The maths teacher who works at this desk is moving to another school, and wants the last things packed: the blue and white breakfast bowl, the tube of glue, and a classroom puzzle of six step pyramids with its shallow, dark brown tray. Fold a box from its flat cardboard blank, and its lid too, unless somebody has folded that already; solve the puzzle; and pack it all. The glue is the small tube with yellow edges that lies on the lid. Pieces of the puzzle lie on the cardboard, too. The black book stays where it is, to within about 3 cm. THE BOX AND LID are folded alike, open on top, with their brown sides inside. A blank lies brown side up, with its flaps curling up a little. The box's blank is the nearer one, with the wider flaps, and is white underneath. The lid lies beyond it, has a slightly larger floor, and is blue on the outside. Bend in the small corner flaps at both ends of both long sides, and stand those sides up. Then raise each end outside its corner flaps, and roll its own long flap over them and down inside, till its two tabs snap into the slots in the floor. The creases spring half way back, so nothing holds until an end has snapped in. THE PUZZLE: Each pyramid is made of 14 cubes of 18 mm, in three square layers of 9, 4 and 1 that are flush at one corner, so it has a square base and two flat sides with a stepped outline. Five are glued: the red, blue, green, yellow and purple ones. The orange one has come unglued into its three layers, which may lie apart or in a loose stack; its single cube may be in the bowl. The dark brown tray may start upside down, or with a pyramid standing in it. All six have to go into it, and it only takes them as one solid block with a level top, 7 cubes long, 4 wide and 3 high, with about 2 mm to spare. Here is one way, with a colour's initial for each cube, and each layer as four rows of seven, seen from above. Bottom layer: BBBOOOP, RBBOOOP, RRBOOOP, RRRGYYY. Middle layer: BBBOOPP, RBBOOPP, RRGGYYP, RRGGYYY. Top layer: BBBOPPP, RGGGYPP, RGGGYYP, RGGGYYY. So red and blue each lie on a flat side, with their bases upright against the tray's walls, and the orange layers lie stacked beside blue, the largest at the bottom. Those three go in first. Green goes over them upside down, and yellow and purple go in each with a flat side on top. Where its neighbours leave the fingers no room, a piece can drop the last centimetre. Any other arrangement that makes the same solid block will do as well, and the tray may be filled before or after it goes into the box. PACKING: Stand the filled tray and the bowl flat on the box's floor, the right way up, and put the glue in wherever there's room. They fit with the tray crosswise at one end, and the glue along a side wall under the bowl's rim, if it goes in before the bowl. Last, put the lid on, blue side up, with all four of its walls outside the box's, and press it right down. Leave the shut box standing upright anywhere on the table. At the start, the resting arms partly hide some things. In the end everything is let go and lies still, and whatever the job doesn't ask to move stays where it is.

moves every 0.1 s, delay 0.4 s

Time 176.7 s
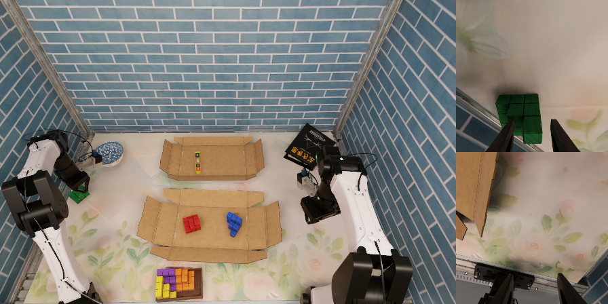C550 R563685341500600499593501537044 L363714381501600499582499443036

L500500500500500500490
L500500500500500500490
L500500500500500500491
L500500500500500500495
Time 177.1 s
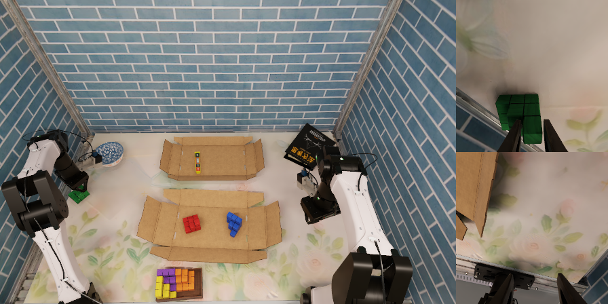C550 R563685341500600499593501537044 L363714381501600499582499443020

L500500500500500500495
L500500500500500500495
L500500500500500500505
L500500500
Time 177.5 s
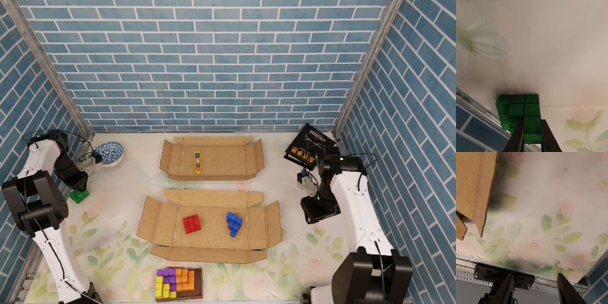C550 R563685341500600499593501537044 L363714382501600499582499443017

hold
R474483502507503507500 L503480499
R448465505514505515500 L505460499500499498500
R428451508520507521500 L528449492500499493500
R421443510523510526500 L551449484499499488500
R422446506521513528495 L571456472498499483500
R423450506518514529495 L583451473500498481500
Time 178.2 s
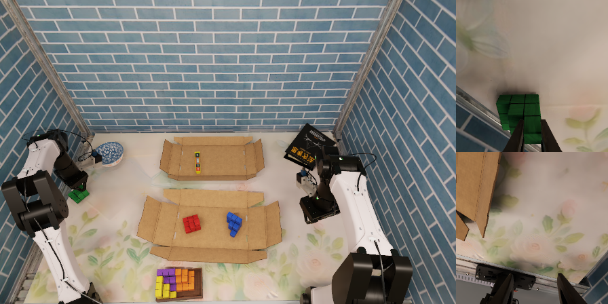C550 R558683341496600502593502537044 L363710382501600499582499443017

R424449508518515529493 L585447475504497480500
R427446512519516529500 L582447478505495480500
R427442514520517529500 L581450477504494479500
R428439516521518530500 L581452478504494479500
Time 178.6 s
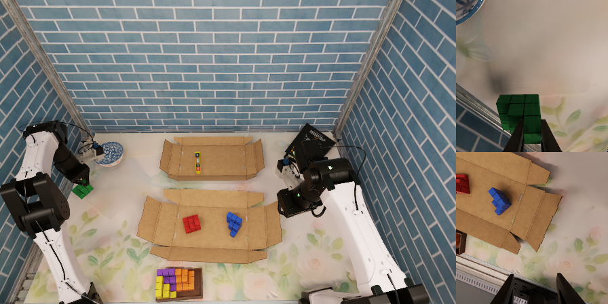C550 R533668341475594523592516535040 L378698378513599498581488442017

R426439519521519530495 L581453481505494478500
R426440522521520531495 L581452484507494478500
R450451523516517524500 L581451484507494478500
R473464524511514518500 L580451484507494477500
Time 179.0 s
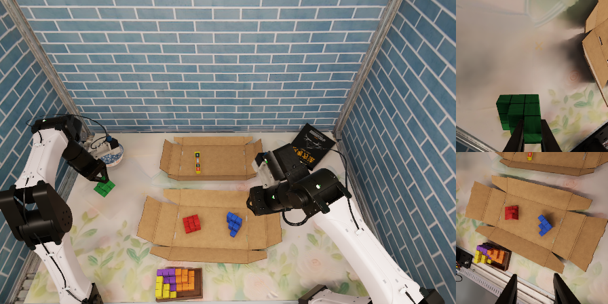C550 R509656339456582537589533532036 L402684373531595503579476443017

R493473521508511512500 L580451484506494477500
R497476515507508509500 L579451484505494476500
R498479512506506507500 L579450485505494476500
R498480510506505506500 L578449485506494476500
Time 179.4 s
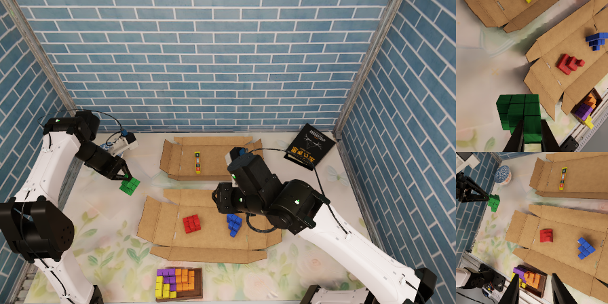C550 R492648339446568549584545530032 L423673368546588508575466443017

R497481509506504506500 L578448486506494476500
R497482509506503506500 L577446487507494476500
R497482509506503506500 L576445490508493475500
R497482508506503506500 L575445493508492475500
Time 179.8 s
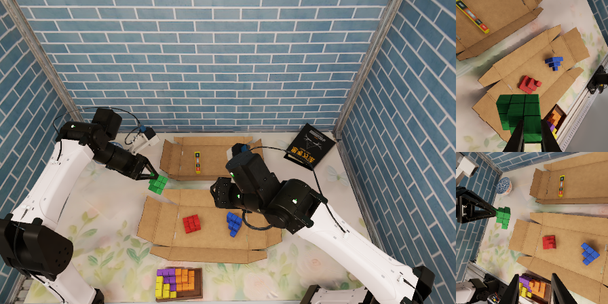C550 R491646342447566554584548525032 L451660361564576512567452444017

R496483507506502505500 L551455499507492481500
R497483508505502505500 L527465506507493486500
R501489507504503504500 L507474511507493491500
R504494506503502503500 L499479511507495493500
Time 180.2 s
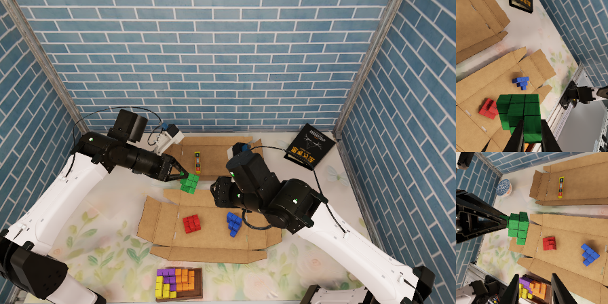C550 R491646342447565554584548525032 L475650354577562515559441444017

R503494505503502503500 L499481508507497495500
R502494504503502503500 L499482506508498495500
R500491503503501503500 L501483504508499495500
R500490503503501504500 L501482503508499495500
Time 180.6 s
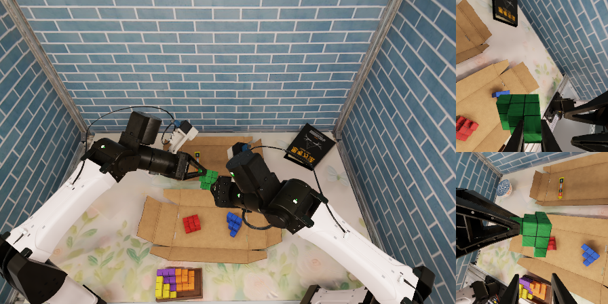C550 R491646342447565554584548525032 L482645354581556517556437446017

R500490503503501504500 L501483503507499495500
R500490503503501504500 L501483503507499496500
R499490502503501504500 L501483503507499496500
R499490502503501504500 L501483502507499496500
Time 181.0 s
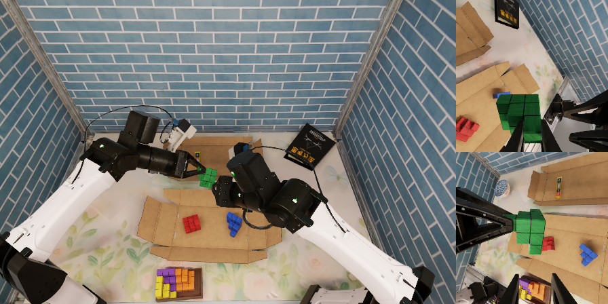C550 R492647343448566554585547524032 L482645355581556518556437447017

R499490502503501504500 L501483503507499496500
R499491502503501503500 L501483502507499496500
R499491502503501503500 L501483502507499496500
R499491503503501503500 L501483503507499496500
R499492503503501503500 L501483503507499496500
R499492503503501503500 L501483502507499496500
R499492503503501503500 L501483503507499496500
R499493503503501503500 L501483503507499496500
R499493503503501502500 L501483503507499496500
R499495502 L501483503507499496500
R499497502 L501483503507499496500
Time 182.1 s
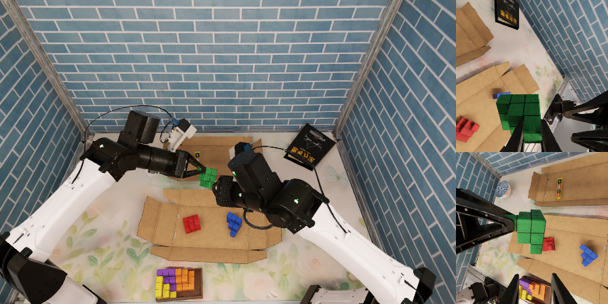C550 R492646343448565555584548524032 L482645355581556519556437447017

R500497503 L501483502507499496500
R500497503 L500485501506499496500
R500497503 L500489500505499497500
R500497503 L500494501503499498500
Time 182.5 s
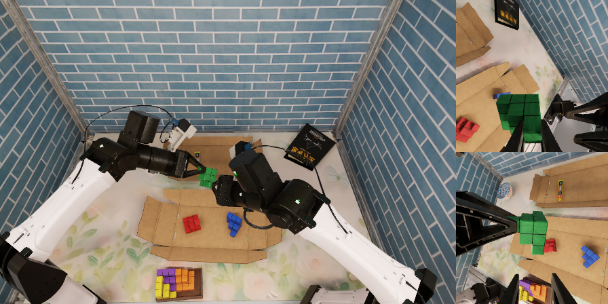C550 R492645343447564556584549524032 L482645356581556519556437446017

R500497503
R500497503
R500497502
R500497503
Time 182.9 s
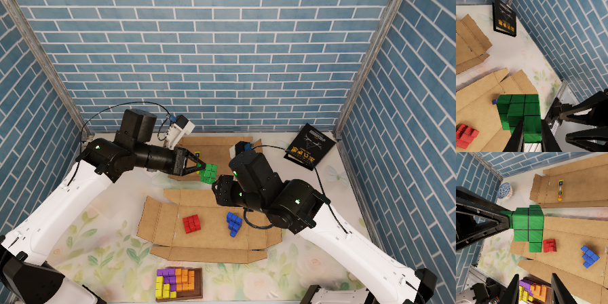C550 R492645343447564556584549524032 L482641356583552522554438443017

R500497503
R496500509501502501500
R492503516500503502500
R490512518499502501500
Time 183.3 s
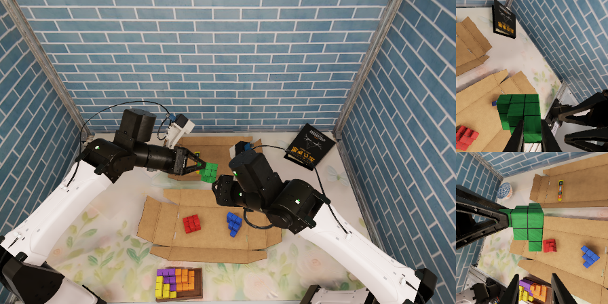C550 R492645343447564556584549524032 L482641356583551522554438443017

R487520518497501500500
R486522514
R486520512498499499500
R486516512
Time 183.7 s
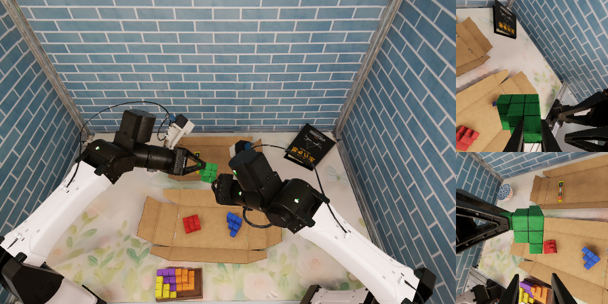C550 R492646345448564557584549523032 L482641356583551523554438443017

R486512513
R490509510
R493506507
R496497505502500501500
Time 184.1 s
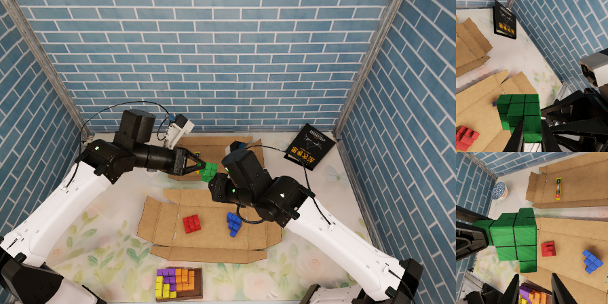C550 R489652348449566555585548521032 L482641356583551523554438443017

R497490504503500502500
R497491504503500502500
R497491504503500502500
R497492504503500502500
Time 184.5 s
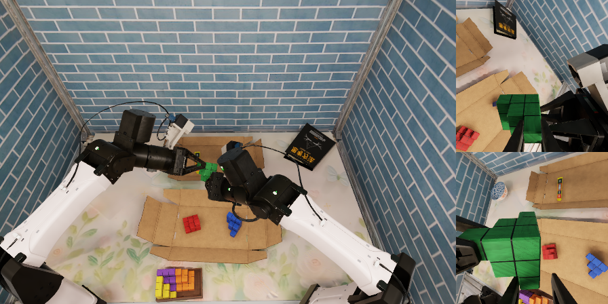C550 R487653350448566555585549521032 L482641356583551523554438443017

R497492503
R498492503
R498493503
R498493503
R498493503
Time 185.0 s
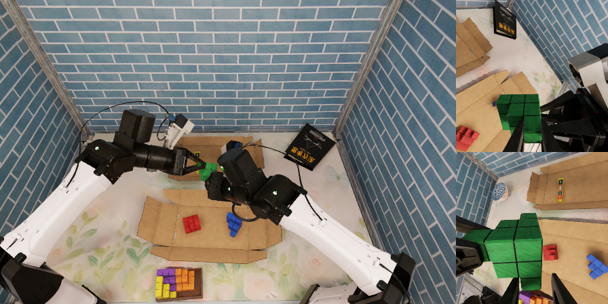C550 R487653350448565555585549521032 L482641356583551523554438443017

R498493503
R498493503
R498493503
R499494502
R499494502
R499494502
R499494502
R499494502
R499494502
R499494502
R499495502
R499496502
R500497501
R500497501
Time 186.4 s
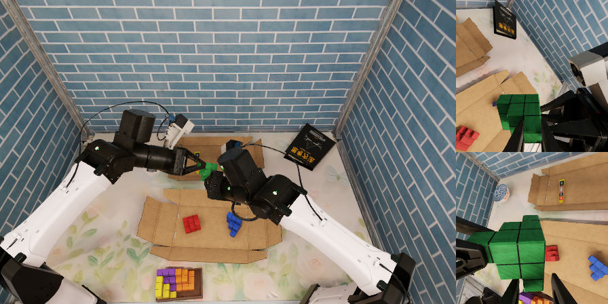C550 R486652351447564556584550522032 L482641356583551523554438443017

R500498501
R500498501
R500498501
R500498501501500499495
R500498501501500499495
R500498501501500499490
R500500501500500499490
R500501501500500499490
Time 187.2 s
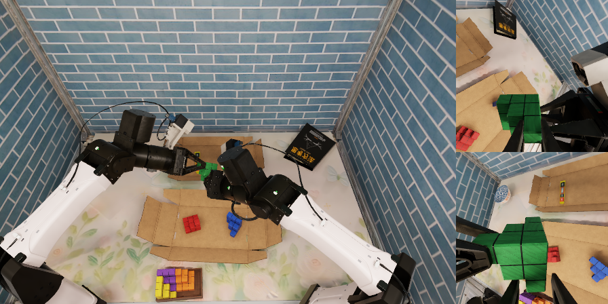C550 R486652351447564556584550522030 L482641356583551523554438443017

R500501501500500499490
R499500500500499500491
R499500500500499500495
R499500500500499500495
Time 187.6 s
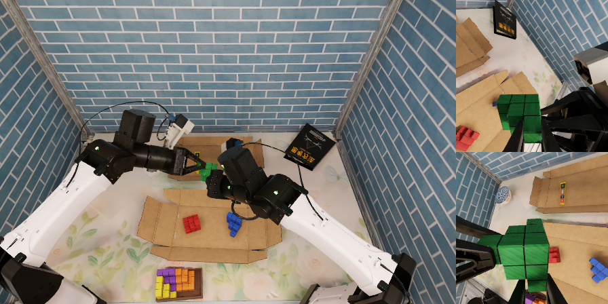C550 R487651351448563557584550522018 L482641356583551523554438443017

R499500500500499500495
R499500500500499500505
hold
hold
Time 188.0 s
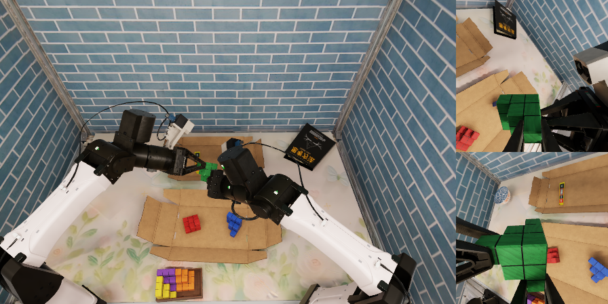C550 R487651351448563557584550522017 L482641356583551523554438443017

L500500499500500501538
L500500499500500501538
L500500500500500501522
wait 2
L499499501
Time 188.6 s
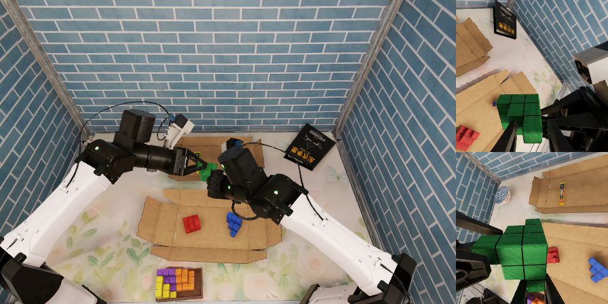C550 R487651351447563557584549523017 L482641356583551523554438444054

L499499502
L500498502
hold
L500498501
L500498502
L500498502
L500498502
L500498502
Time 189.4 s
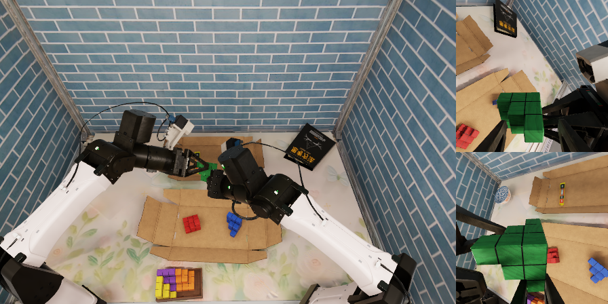C550 R486651351447563557584549523017 L481641356582552523555438444054

L500498501
L501498501
L500498501
L500498502
L500499502
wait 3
L487489497501501499500
L474478494
L462475489501501500500
L458477483500501501500
L453499477497501508500
L449519476494500515500
R494515478492500493500 L443541474489499522500
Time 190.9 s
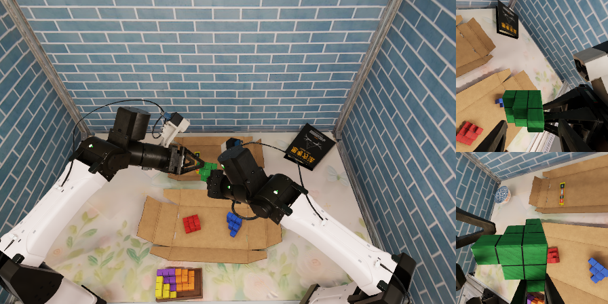C550 R486651351447563557584549523017 L475637357582552525556439444054

R488529456485499486500 L439554473485499526500
R487543438478499479500 L436557471485499528500
R494553432475501474500 L434557469485499528500
R503557433474503471500 L434554468486499528500
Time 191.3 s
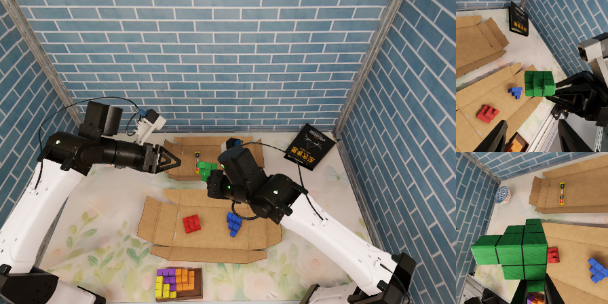C550 R486651351448564556584549522017 L460639354575561526564444448054

R507557432473504470500 L433550469487499528500
R509554432474504470500 L434548470488499528500
R510552432475504470500 L434548472488500528500
R511551432475503470500 L434548476489499529500
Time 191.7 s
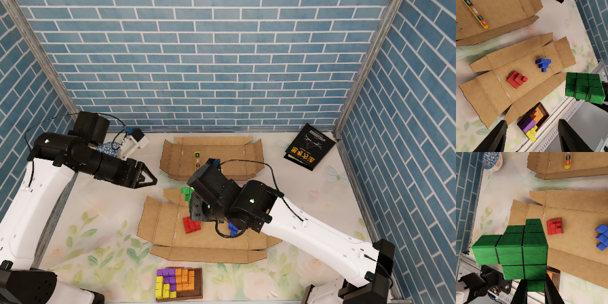C550 R477663330458583537591538518017 L441655348555582518579456458054

R512550433476503471500 L433546480491499529500
R515552451482503476500 L432545480491498529500
R518554467487503482500 L432544481491498529500
R520538483493503488500 L452529485494499521500
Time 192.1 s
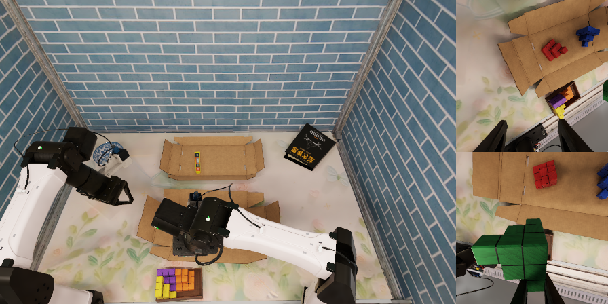C550 R474678310482597515598517512017 L421670343531595510590475465054

R518524490496502491500 L472515490497501513500
R513507497499501494500 L490503495499501506500
R514500502501500494500 L498500495
R517501502501500493500 L500501493
